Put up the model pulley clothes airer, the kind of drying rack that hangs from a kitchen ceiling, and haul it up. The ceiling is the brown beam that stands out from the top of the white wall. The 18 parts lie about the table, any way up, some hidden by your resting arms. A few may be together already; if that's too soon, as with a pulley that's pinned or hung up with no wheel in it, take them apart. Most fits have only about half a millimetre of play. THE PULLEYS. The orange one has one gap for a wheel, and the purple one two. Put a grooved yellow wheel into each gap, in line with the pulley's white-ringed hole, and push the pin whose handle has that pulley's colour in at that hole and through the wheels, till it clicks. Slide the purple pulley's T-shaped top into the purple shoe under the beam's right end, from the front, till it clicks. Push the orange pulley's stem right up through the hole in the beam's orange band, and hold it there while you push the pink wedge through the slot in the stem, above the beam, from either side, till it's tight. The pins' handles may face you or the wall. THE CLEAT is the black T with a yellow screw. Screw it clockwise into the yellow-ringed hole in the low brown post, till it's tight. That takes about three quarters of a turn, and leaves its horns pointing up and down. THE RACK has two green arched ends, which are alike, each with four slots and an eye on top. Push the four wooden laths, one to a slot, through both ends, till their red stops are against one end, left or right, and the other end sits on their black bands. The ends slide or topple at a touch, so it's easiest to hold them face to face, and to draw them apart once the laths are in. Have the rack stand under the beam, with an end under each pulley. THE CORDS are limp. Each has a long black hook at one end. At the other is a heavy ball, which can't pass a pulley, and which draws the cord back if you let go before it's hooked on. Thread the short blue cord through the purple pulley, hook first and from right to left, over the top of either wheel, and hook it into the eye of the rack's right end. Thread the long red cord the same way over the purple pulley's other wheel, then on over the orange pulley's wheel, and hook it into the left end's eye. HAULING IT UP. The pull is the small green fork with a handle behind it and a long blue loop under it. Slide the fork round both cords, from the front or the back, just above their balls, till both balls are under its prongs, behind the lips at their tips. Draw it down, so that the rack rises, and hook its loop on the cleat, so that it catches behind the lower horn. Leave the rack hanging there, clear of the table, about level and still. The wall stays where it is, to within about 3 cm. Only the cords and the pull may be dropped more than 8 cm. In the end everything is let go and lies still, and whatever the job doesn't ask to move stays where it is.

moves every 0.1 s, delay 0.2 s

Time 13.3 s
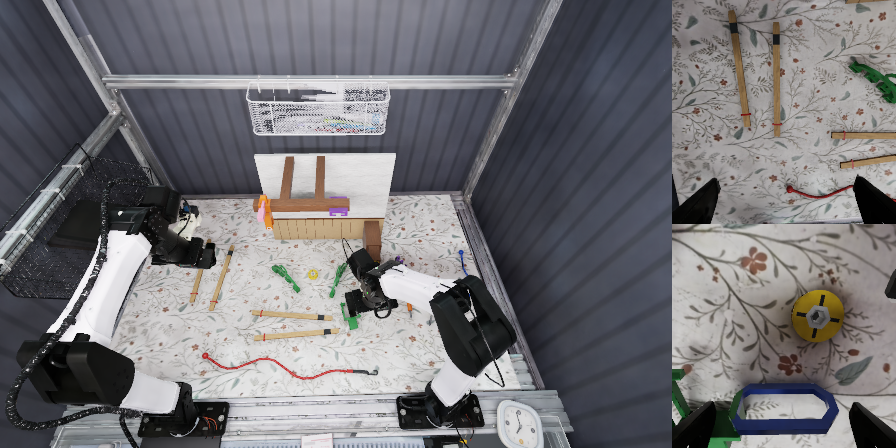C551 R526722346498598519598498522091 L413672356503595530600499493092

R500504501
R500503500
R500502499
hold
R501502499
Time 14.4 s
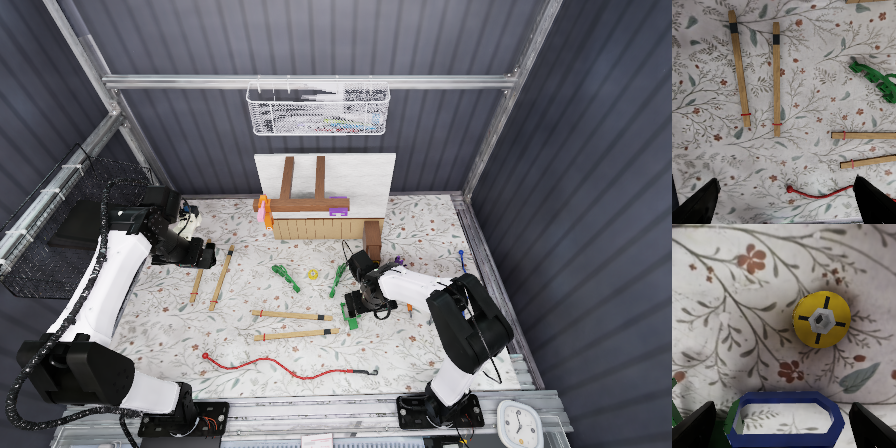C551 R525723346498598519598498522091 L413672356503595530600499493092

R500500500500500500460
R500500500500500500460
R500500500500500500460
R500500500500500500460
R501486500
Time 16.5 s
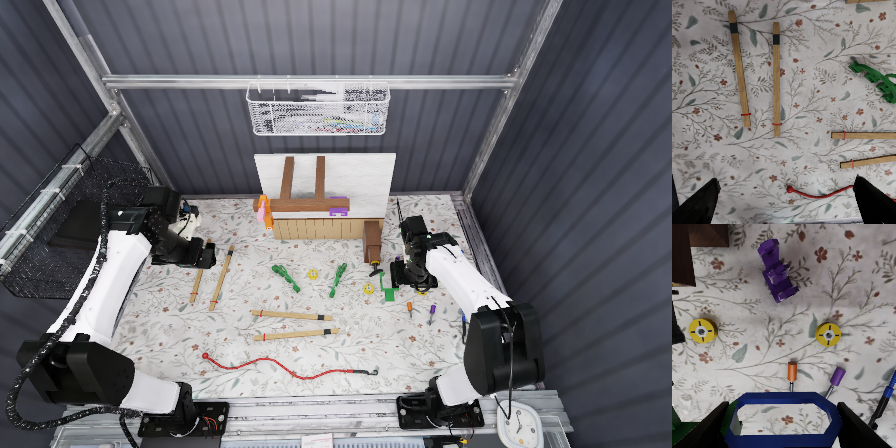C551 R555698354504598522600497497071 L413672356503595530600499493092

R525477520503506503490
R523487523501506503490
R521493525500506503490
R519497527500506503490
R519497528500507503490
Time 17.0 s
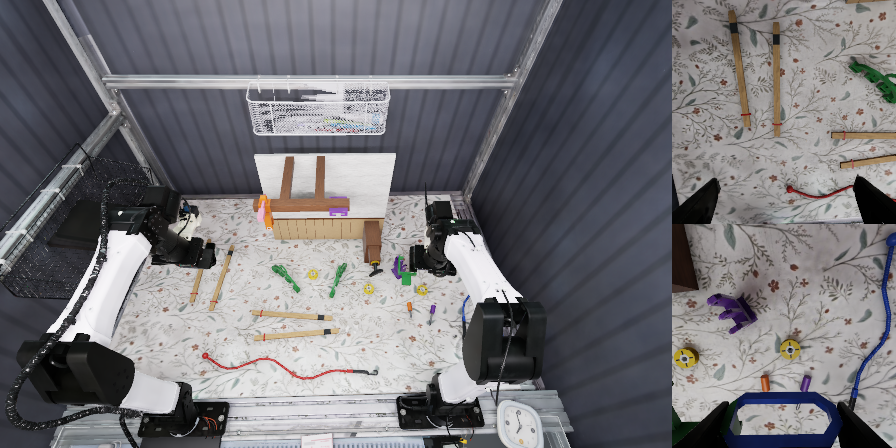C551 R566693362506597524599497487071 L413672356503595530600499493092

R517500530501507502490
R515503531501507502490
R513507532501507502490
R513508534502508502490
R512506537503509502490
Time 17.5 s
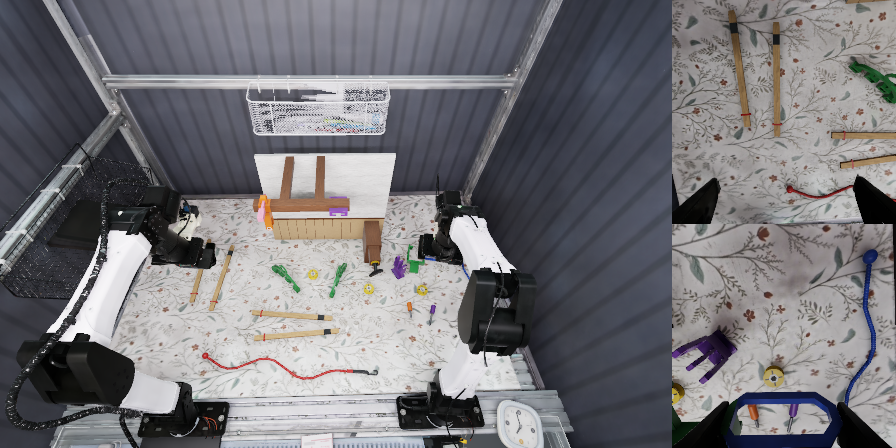C551 R575698373507598519597497477071 L413672356503595530600499493092

R511504539503509502490
R511502541503509501490
R512503540503509501490
R512507534501510501490
R513511529500510501490
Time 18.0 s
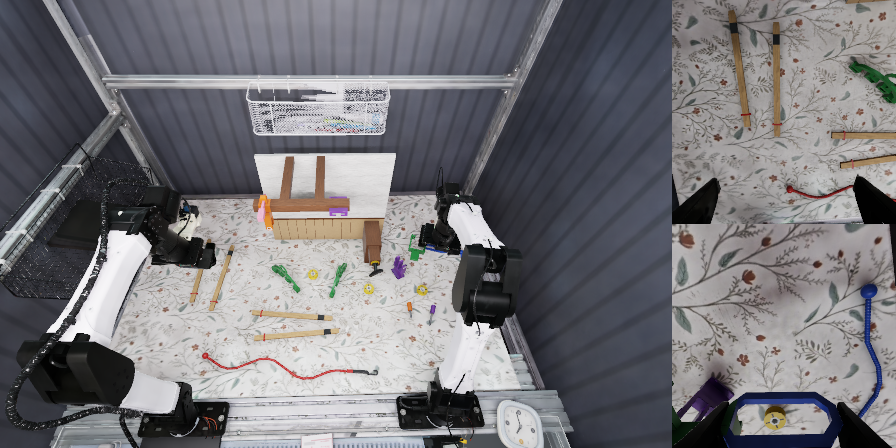C551 R579704387508598518595498468071 L413672356503595530600499493092

R513514526499509501490
R513515526499509501490
R511518521500508500490
R509518516500507500490
R507517511500506500490
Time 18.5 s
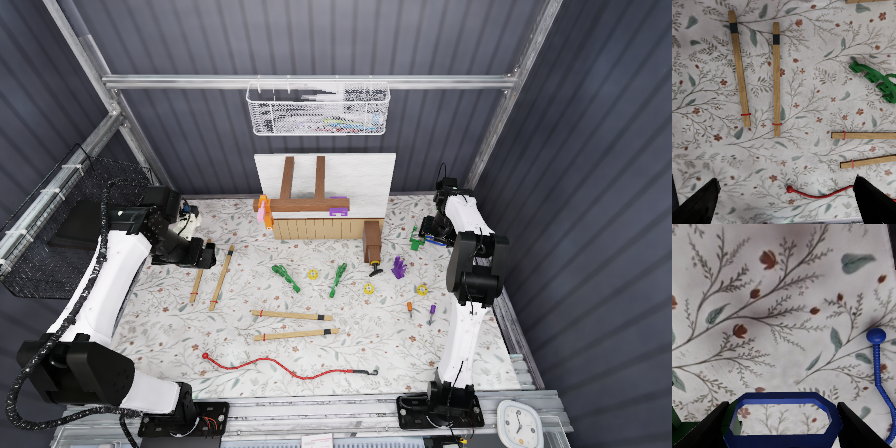C551 R583711398509598516592499460071 L413672356503595530600499493092

R506511513502505500490
R506507512504503500490
R505504511504503500490
R504503509504502500490
R503506505502502500490
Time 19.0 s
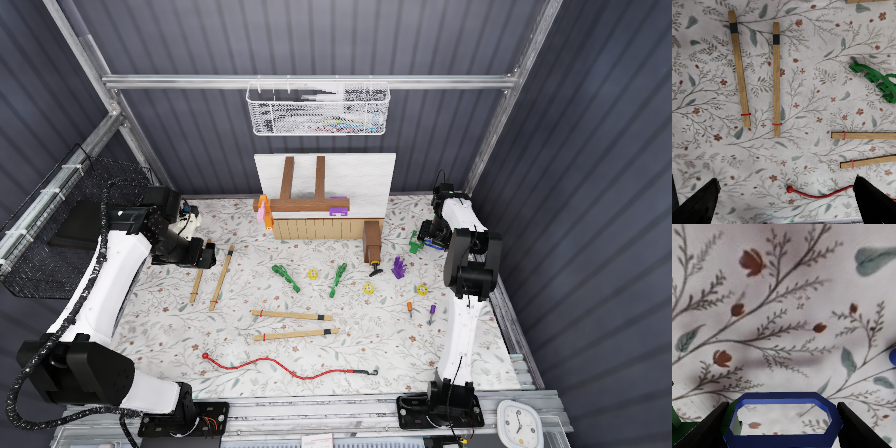C551 R584719400509599514590498456071 L413672356503595530600499493092

R503507503
R502508501
R502508501
R502507501
R502507501
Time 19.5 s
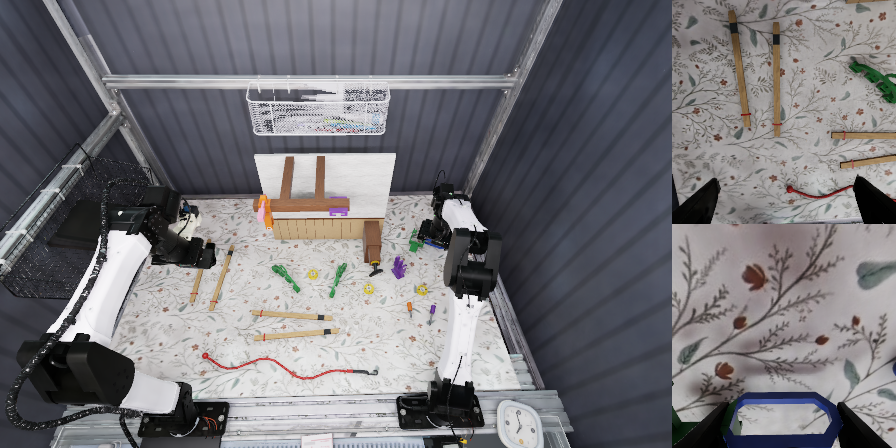C551 R585721401509598515590498456071 L413672356503595530600499493092

R502507501
R502506501
R502505501
R502504501
R502503500
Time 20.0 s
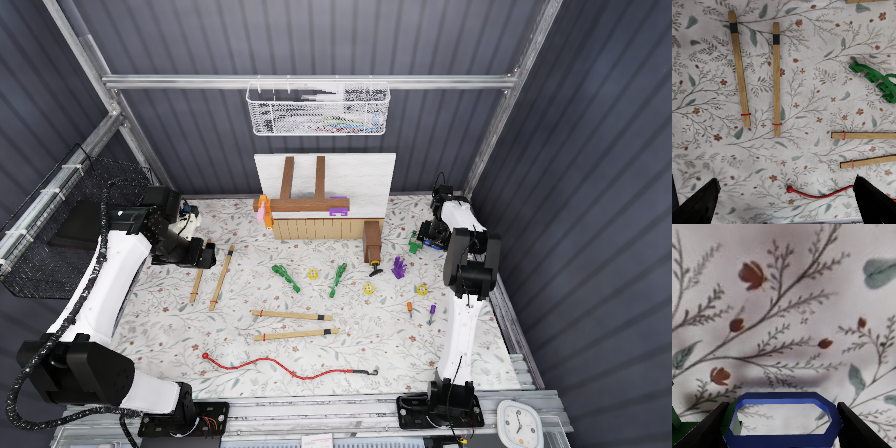C551 R585723401509598515590498456071 L413672356503595530600499493092

R502503500
R502502500
R502502500
R502501500
hold
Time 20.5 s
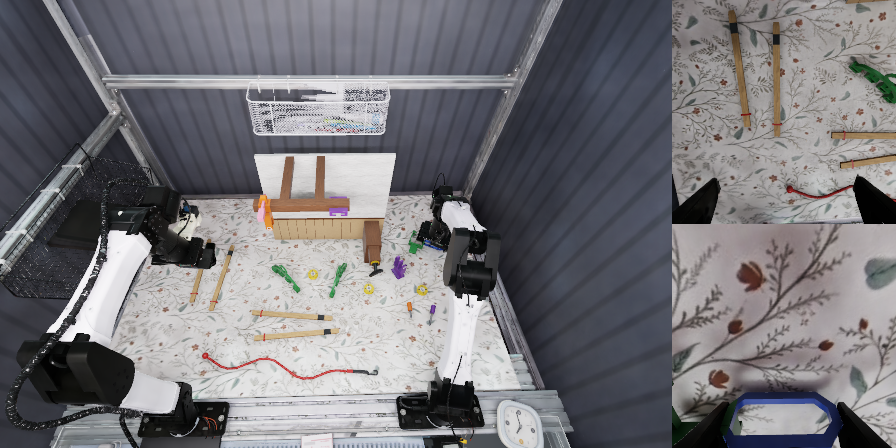C551 R585723401509598515589498455071 L413672356503595530600499493092

hold
hold
hold
R500500500501500500515
R500500500501500500515
R500500500500500500513
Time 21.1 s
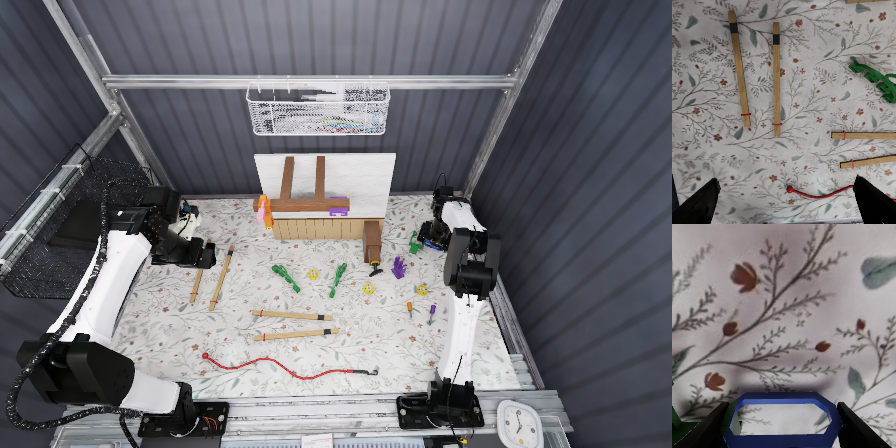C551 R585724401509598515589498455071 L413672356503595530600499493092

R500497501
R500497501
R500497501
R500496501 L514503498504498498480
R500495501 L529505497508497496480
R499492501 L549508494514493491490
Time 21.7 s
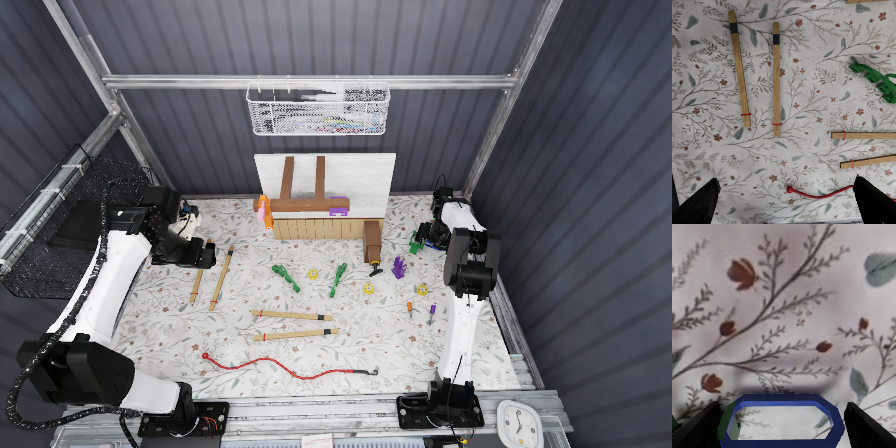C551 R585724401509598515589498455085 L413672356503595530600499493087

R498489500 L563504494521490488500
R496482498 L568502497526486485500
R495476496501499500500 L569500502528483483500
R493466494 L568500507529481481500
R492457493502498500500 L567499510529479479500
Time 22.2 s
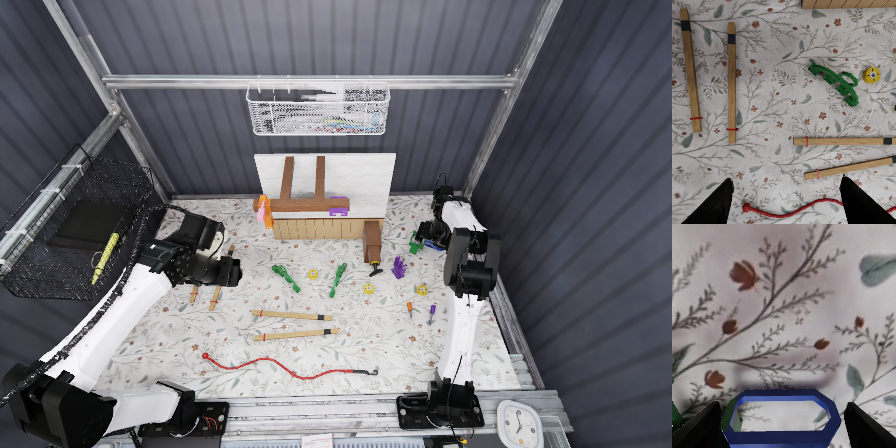C551 R585723401509599514589498454085 L438679349512588545599489494072

R489446482504495499500 L566497510530478478500
R485440471506492499500 L566493510530477477500
R482444459506489499500 L567492510530477477500
R480454455505487500500 L566495510530477477500
R485472471503489500500 L565496508530478477500
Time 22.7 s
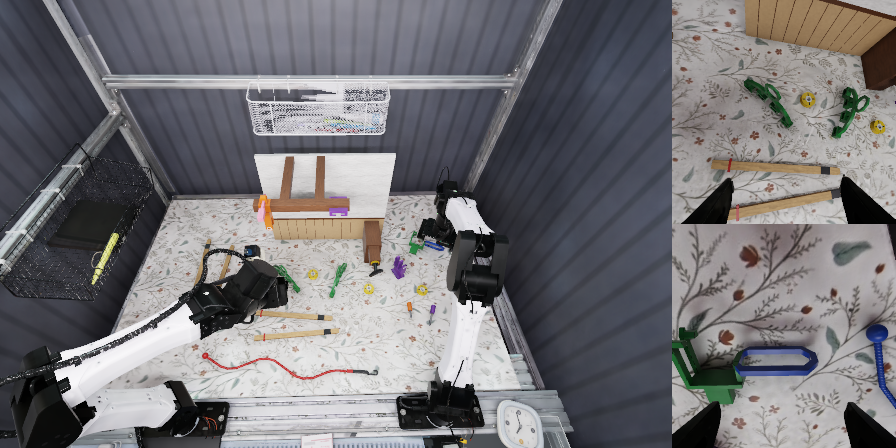C551 R583709392509598516590498457085 L467685346519569570596472501072

R489486487502492501500 L563495506530478476500
R491495498502494501500 L563492504530479475500
R492498498501495501500 L564488502530480474500
R492498498501496501500 L565476505530483474500
R492496499501496501500 L562469507529486476500
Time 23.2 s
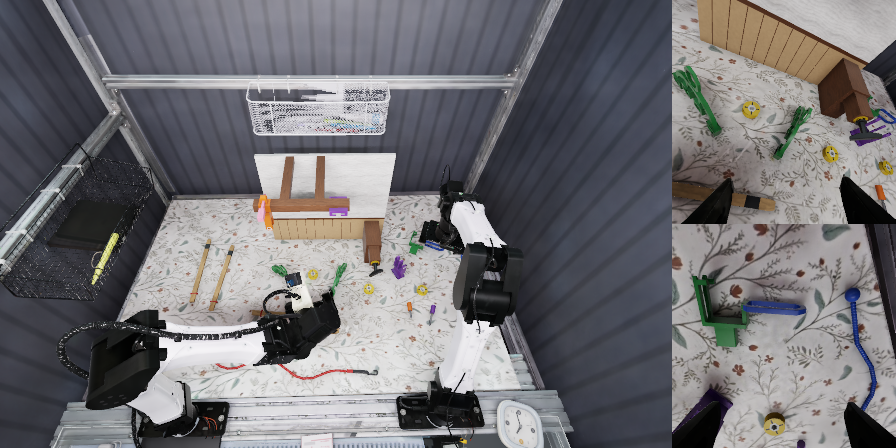C551 R581702385510598518593498462085 L492693344516545588590457505072

R493496500502497501500 L554472507526487478500
R495495500502498501500 L549480504523487482500
R498495500 L543499500519487484500
R500495501 L539514498516487486500
R500497501 L531526511511490489500
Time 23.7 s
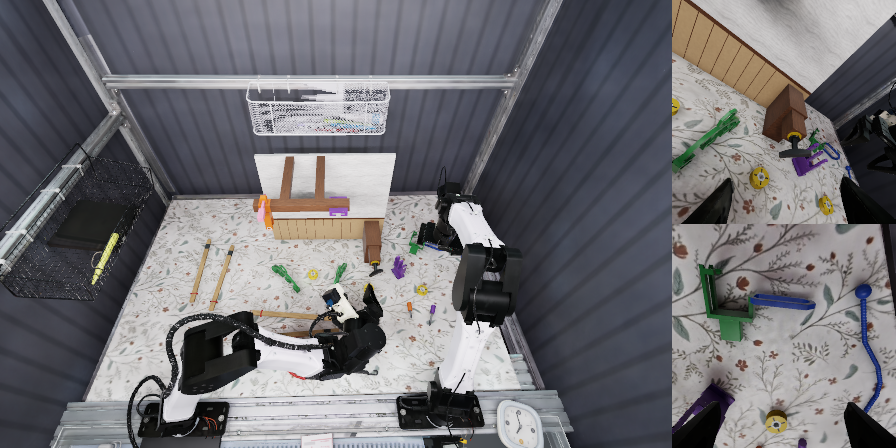C551 R579703385508598518594499466085 L519692347511513599577436500072

L525532525507492492500
L515520535504495495500
L507509541503497497500
L501501537
L503498529
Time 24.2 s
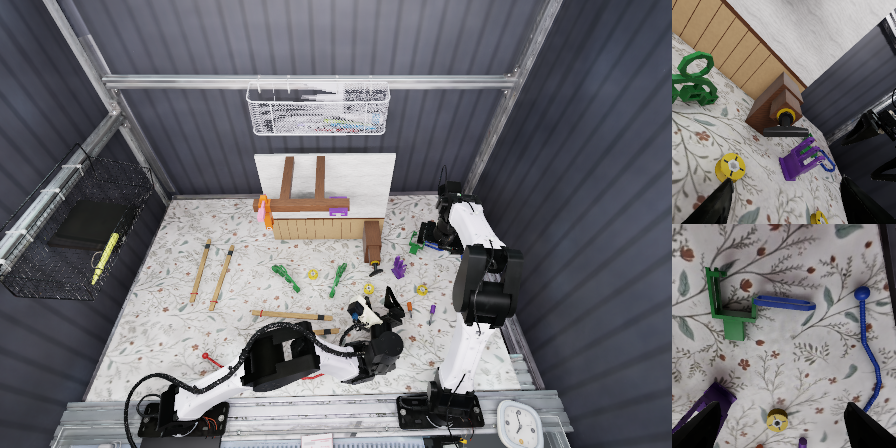C551 R579702385508598519594499466085 L531706356500501600569428501072

L506501513500503501500
L508503504500504502500
L509505498499504503500
L508506497499504503500
L507506497499503503500
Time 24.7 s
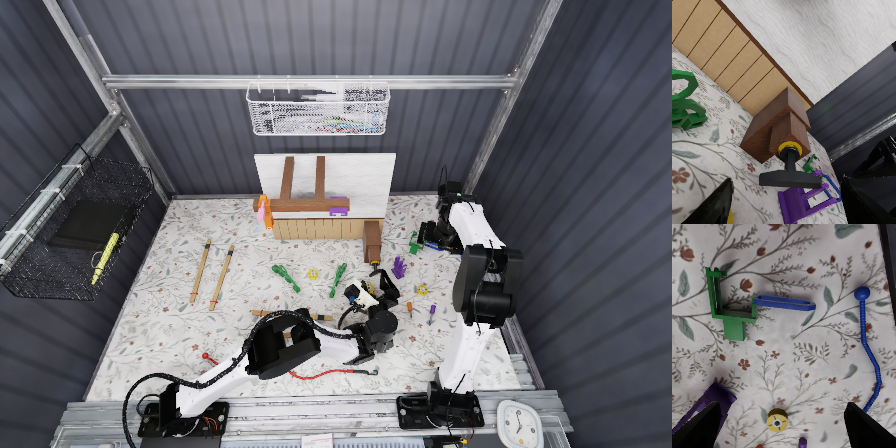C551 R579702385508598519594499466085 L529704364498500600567426501072

L507506497499503503500
L506505497500502502500
L504504497
L503503497
L501500498
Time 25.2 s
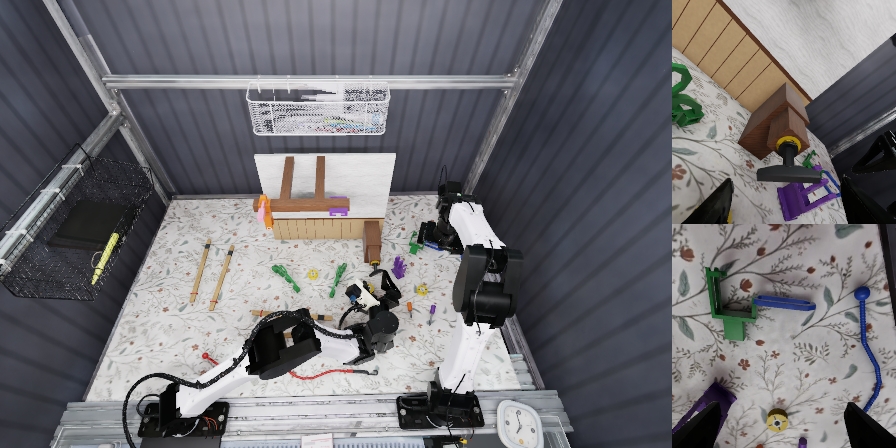C551 R579702385508598519594499466085 L531705364500500600569427500072

L500498499
L499498500
L499498500
L499498500
hold
